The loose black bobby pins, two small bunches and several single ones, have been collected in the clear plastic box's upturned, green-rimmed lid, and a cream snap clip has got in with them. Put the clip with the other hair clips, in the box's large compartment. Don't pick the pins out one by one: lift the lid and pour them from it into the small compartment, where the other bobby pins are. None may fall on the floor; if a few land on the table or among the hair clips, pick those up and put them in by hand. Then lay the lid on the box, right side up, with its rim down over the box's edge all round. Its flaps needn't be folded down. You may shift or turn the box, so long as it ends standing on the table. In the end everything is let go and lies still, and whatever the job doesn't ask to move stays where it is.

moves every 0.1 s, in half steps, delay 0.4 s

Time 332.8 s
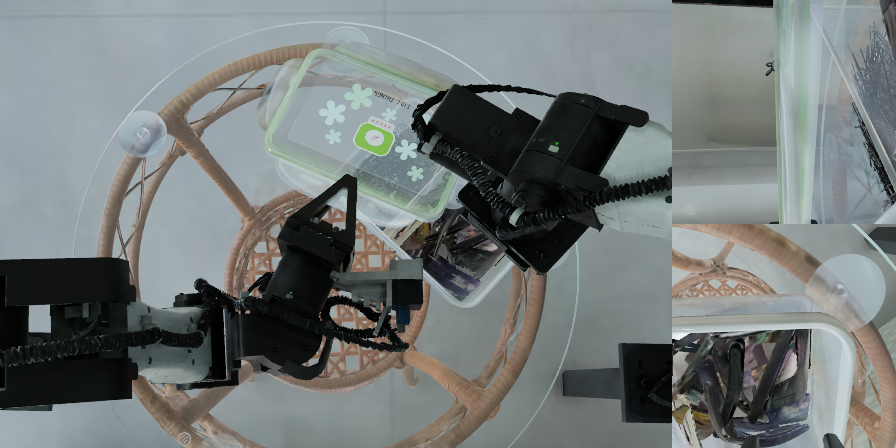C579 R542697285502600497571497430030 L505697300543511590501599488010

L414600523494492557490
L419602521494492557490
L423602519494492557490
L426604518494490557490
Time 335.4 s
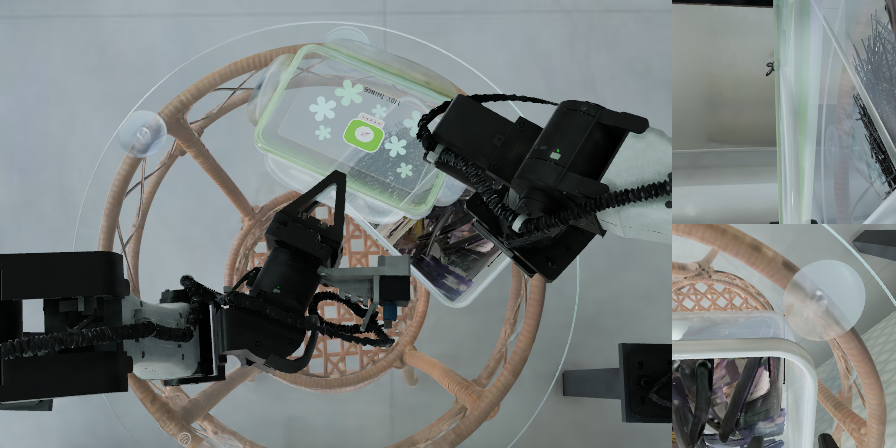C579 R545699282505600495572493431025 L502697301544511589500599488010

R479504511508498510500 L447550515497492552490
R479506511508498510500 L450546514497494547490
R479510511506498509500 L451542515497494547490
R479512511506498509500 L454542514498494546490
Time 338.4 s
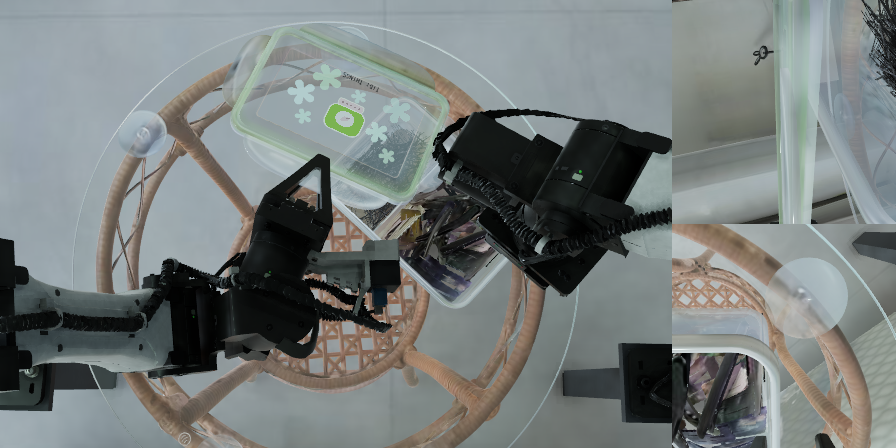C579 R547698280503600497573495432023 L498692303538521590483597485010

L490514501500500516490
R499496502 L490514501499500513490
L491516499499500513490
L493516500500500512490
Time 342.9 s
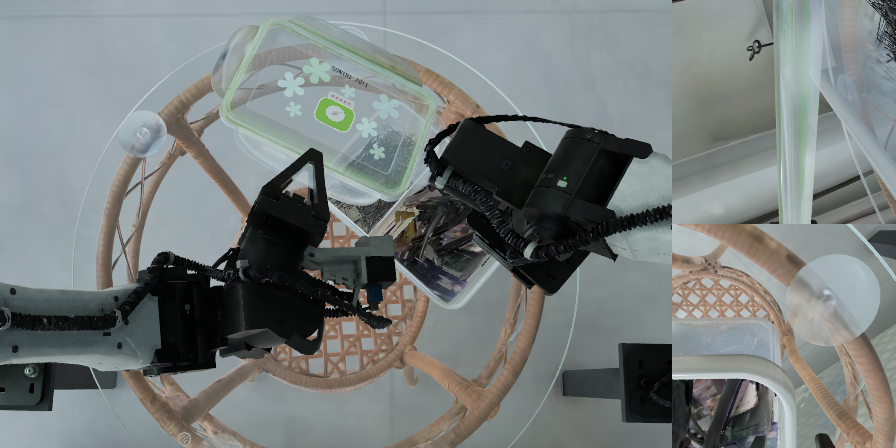C579 R544702281500600499574499432023 L496688304534525591472595484010

L503496499
L503496499
L503496499
L503496499
L502490501503496490490
L501484503503492483490
L504484500506490475490
L506484501507484469490
R496500502 L509484501509480466490
R493500508 L511490497510478464490
R488498512 L512490496510478464490
R481494516 L512488496509478461490
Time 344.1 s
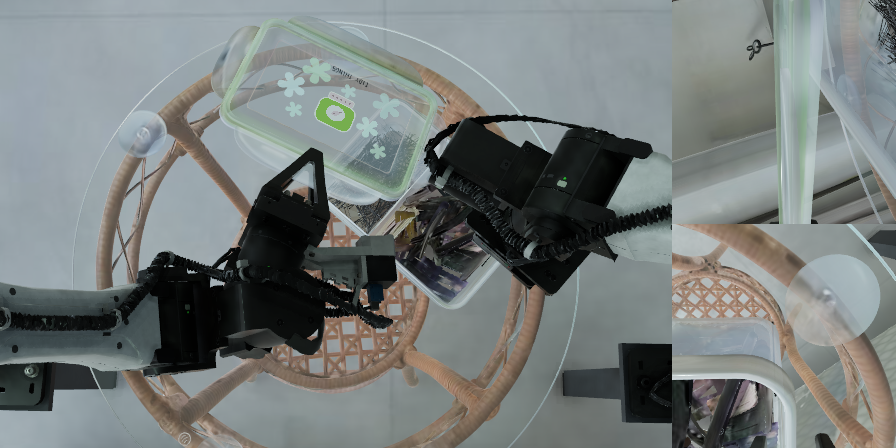C579 R544702281501600499574499432023 L496688304534524591475595484010

R475488522 L511490497509480466490
R469484528503500507500 L509496496507482469490
R469484528503500507500 L504506498506486475490
R471486525 L501510498505488480490
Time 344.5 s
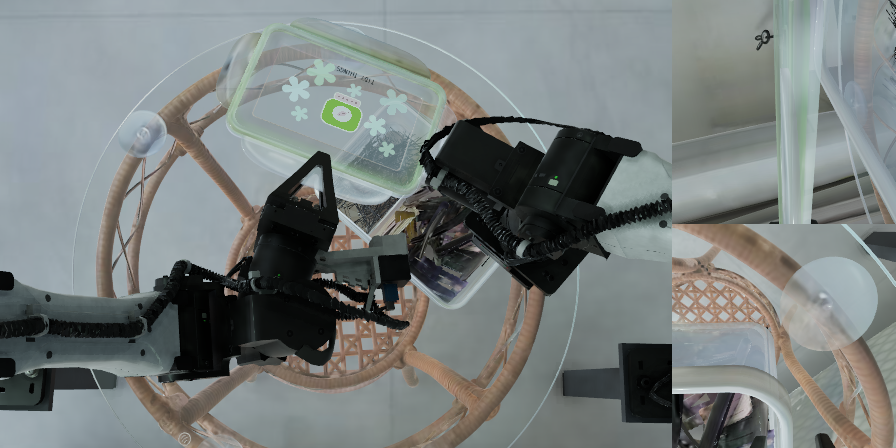C579 R544704281503600497574496432023 L498688303531519593484598485010

R478486522 L498508499504490481490
R479486523 L498508499504490486490
R475486527503500507500 L498508499503492488490
R474484528505500508500 L496508500503492488490
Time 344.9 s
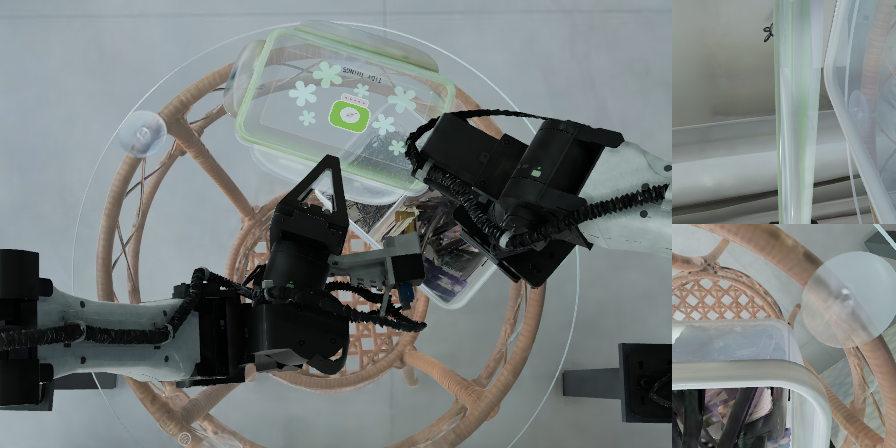C579 R541704283503600497574496432023 L500689302529515595492599487010

R471484529505498508500 L496506500503492488490
R470484531505498508500 L497504498503492488490
R474486528505498508500 L496504500503492488490
R477486526505498508500 L496504500504492489490
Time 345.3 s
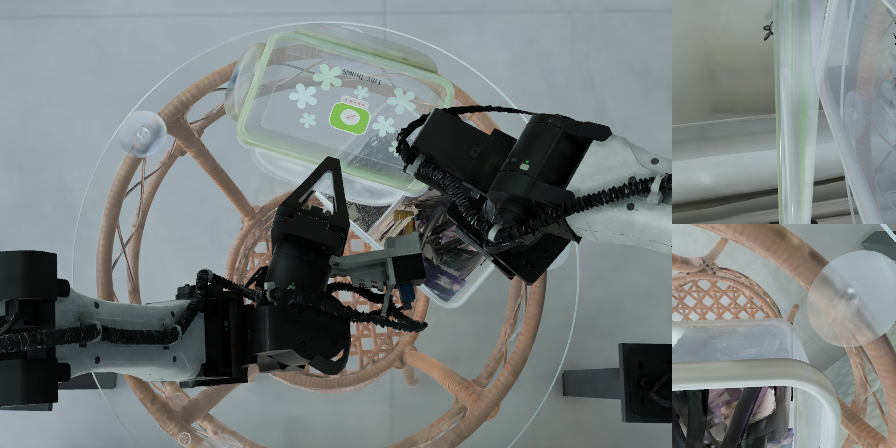C579 R541704284504600496573494432023 L500691303529515595493599487010

R482486522505498508500 L496504500504492489490
R482486522505498508500 L497502498503494490490
R482486522505498508500 L498494499502496492490
R482486522505498508500 L500490500502496492490
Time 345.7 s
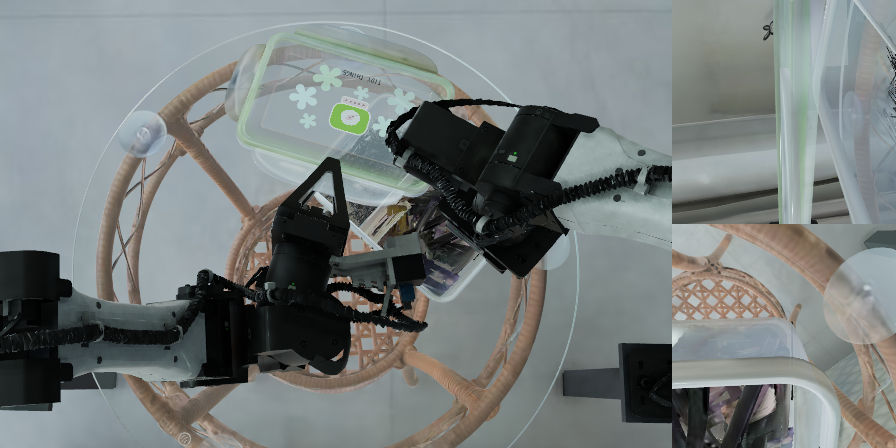C579 R539704285505600496573494432023 L500691303528514595494599487010

R484488518505498508500 L500494500
R488492512503498507500 L502500501
R491496506
R492498505 L503504499
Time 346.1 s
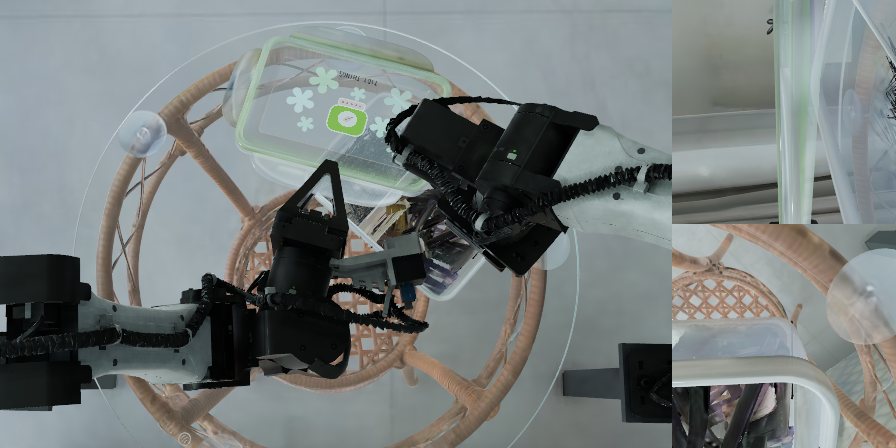C579 R538704286504600497573495432023 L500692302526512596497599488011

R492498505
R493498503
R493498503
R493498503
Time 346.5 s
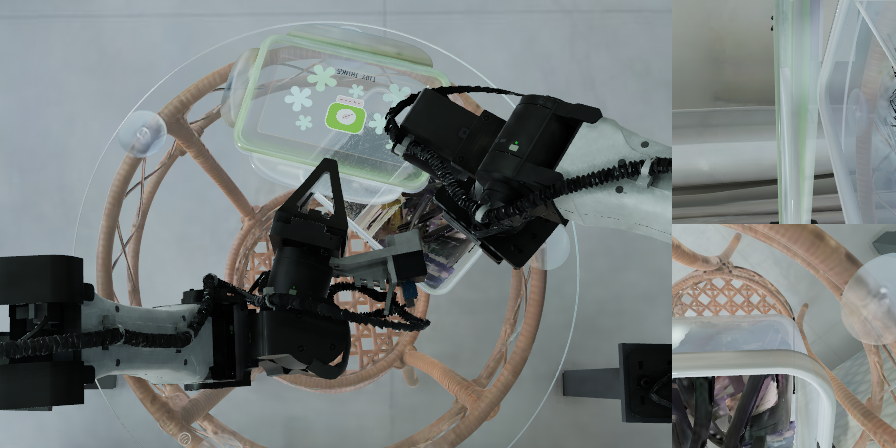C579 R538703287503600497574496433023 L500691302525511596500599489010

R493498503
R493498503
R496498502
hold
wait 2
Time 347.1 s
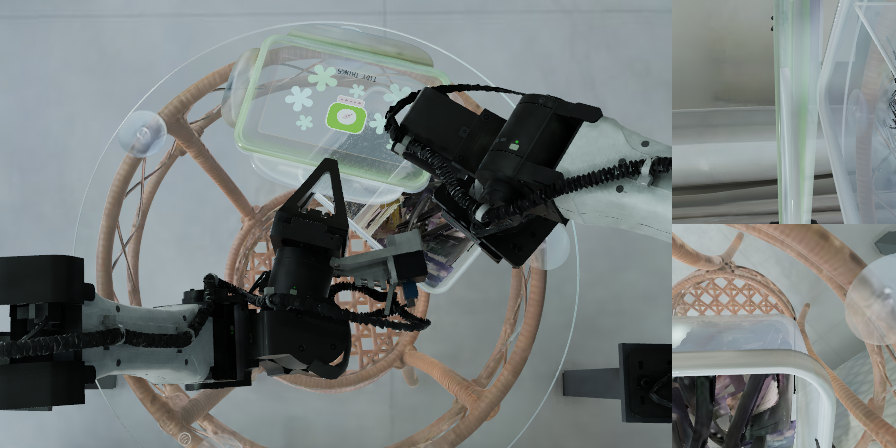C579 R537703287502600498574497433023 L500691303525511596500599489010

hold
R507500497
R511500497
R518500497498498499500
R525502494
R528504491 L500506500
R531508488498496496500 L498512499
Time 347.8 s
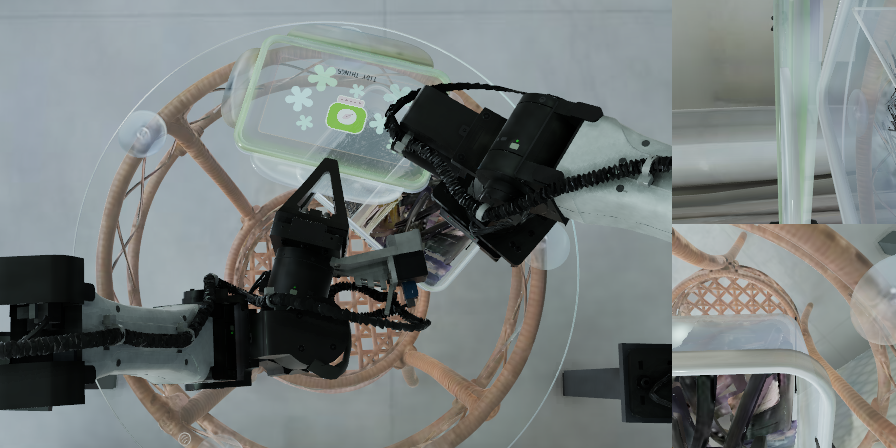C579 R537703288501600498574498433023 L500691302525511596500599489010

R528516484497496493500 L498518499
R526520483497496493500 L498518499
R524518484497498493500 L498512499
R524518484497498493500 L499508497499498495490
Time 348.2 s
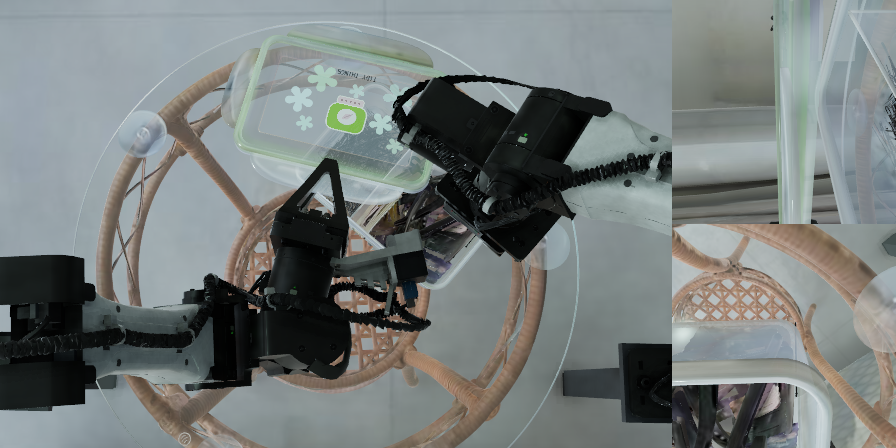C579 R538702289500600499574500433023 L500691302525511596499599489010

R523518486497498493500 L499508497499498495490
R524518484495498492500 L501506498500498493490
R524516484495498492500 L497510501499498495490
R524514484495498492500 L496510502500496493490
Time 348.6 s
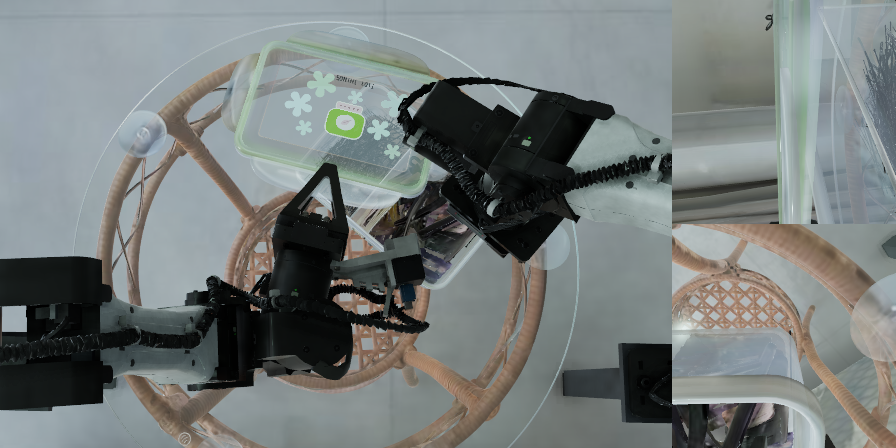C579 R538704289500600499575500433023 L499695302525512596496599489010

R525514485495498492500 L495508501500496496490
R526512483495498492500 L495506501
R526512483495498492500 L493504500
R520508486495500492500 L493504500
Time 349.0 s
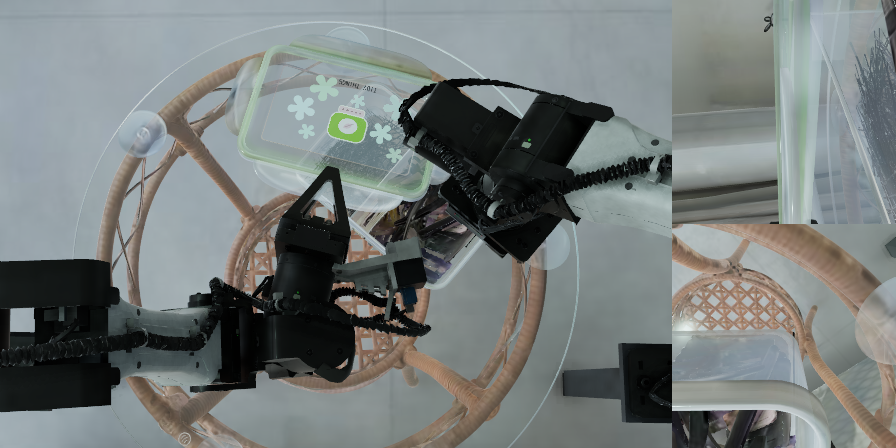C579 R538705289499600500575501434023 L500696302525512596496599488010

R512500491 L493504500
R509498494 L493504500
R508498495 L493504500
R508498495 L495504501
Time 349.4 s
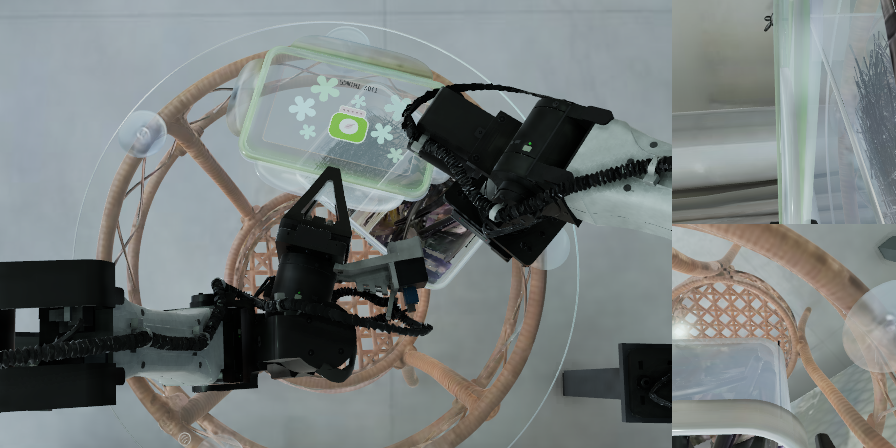C579 R540706288501600498575498434023 L500697302525512596498599488010

R508498495 L495504501
R505498496 L496504502
R504498498 L496504502
L496504502
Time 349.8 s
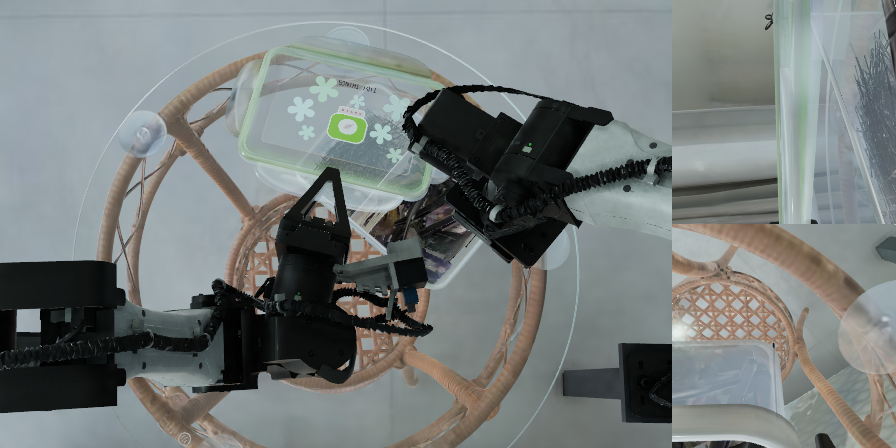C579 R541707288501600498575498434023 L500697302525511596498599489010

L496504502
L496504502
L496504502
L497504501
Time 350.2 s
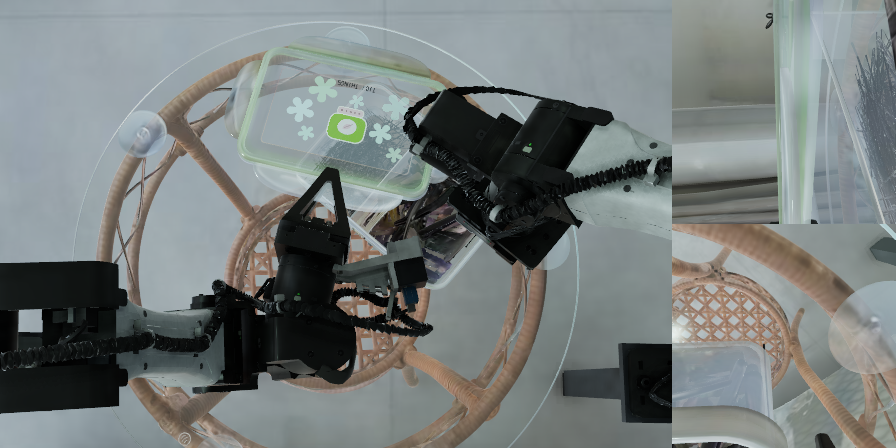C579 R541707287503600497575496434023 L500697302524511596499599489010

L497502501
L497504501
L497504501
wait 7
L498508499
L498508499
L498508499
L497508501
L498532499
L500538500
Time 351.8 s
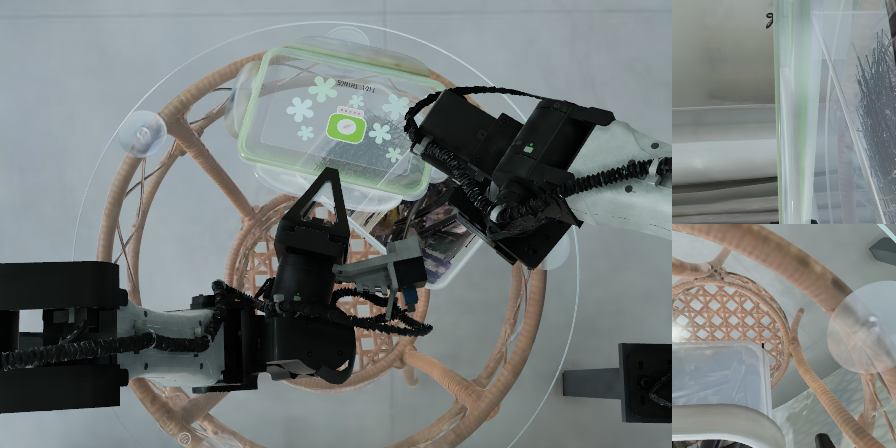C579 R541706287503600497575496434023 L500697302524511596500599489010

L500542500
L501544498497504512490
L504548498497506517490
L504550498497508521490
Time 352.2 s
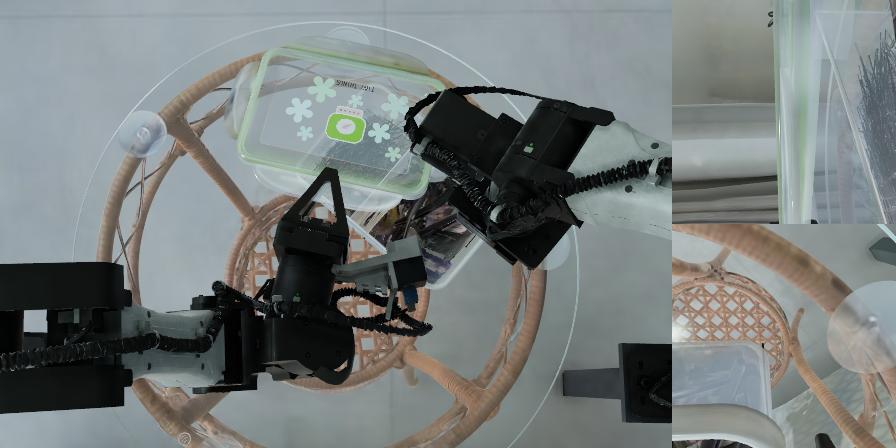C579 R541706287503600497575496434023 L500697302523509597504599489010

L504554498497508524490
L505558499496508526490
L505560499496508526490
L505564499495510527490
